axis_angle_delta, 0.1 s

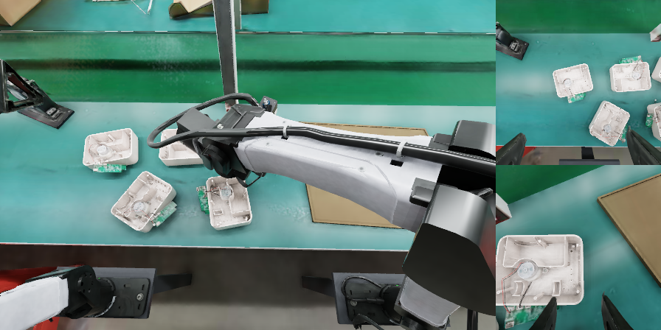R 318 -23 95, 56 -28 -78, -44 -90 0, 41. L 273 357 311, 49 1 -87, 1 -100 -1, 92. Camera 56 -7 552, 43 2 -90, 2 -100 -1

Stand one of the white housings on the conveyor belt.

right position: 1.4 -2.2 -0.2; rotation: -0.59 0.49 0.64 1.5; gripper: 4.2
